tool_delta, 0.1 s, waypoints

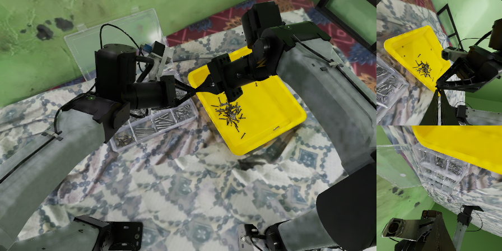R 26 440 261, -75 66 4, 40 50 -77, 2. L 2 436 250, 85 43 32, 51 -81 -28, 6. Camera 622, -1 94 35, 100 1 0

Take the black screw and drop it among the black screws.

R500500500501500499514 L500499500500500500495
